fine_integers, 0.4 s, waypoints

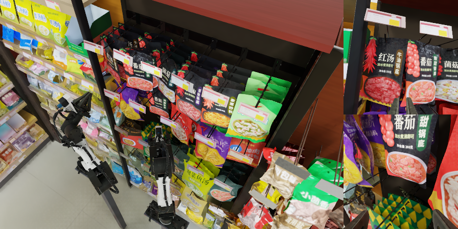R 335 27 1154, 81 58 -7, 58 -81 1, 74. L 165 275 1466, 86 -8 50, -14 -99 8, 9. Camera -302 -446 2273, 54 33 -77, 52 -85 0
33492,2675,115407,-19401,-6330,-18058,7440,16492,27543,146597,14895,-48,25794,902

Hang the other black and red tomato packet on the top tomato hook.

42855,4201,115905,-16216,-8796,-15936,7764,16492,27542,146597,14881,-23,25785,996
